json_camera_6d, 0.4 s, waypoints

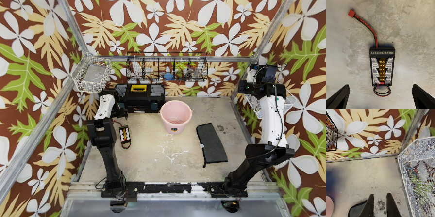R 448 -122 753, 11 -20 97, 99 11 -9, 15. L -302 82 923, 0 65 76, 95 -23 19, 89. Camera 894, 0 -63 -78
{"right": {"position": [0.448, -0.122, 0.753], "rotation": [0.092, -0.973, -0.210, 0.989, 0.114, -0.091], "gripper": 0.015}, "left": {"position": [-0.302, 0.082, 0.923], "rotation": [-0.304, -0.724, 0.619, 0.953, -0.234, 0.194], "gripper": 0.089}}

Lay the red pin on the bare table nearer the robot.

{"right": {"position": [0.558, -0.123, 0.804], "rotation": [0.095, -0.968, -0.234, 0.994, 0.104, -0.026], "gripper": 0.014}, "left": {"position": [-0.302, 0.083, 0.923], "rotation": [-0.304, -0.724, 0.620, 0.953, -0.234, 0.194], "gripper": 0.088}}
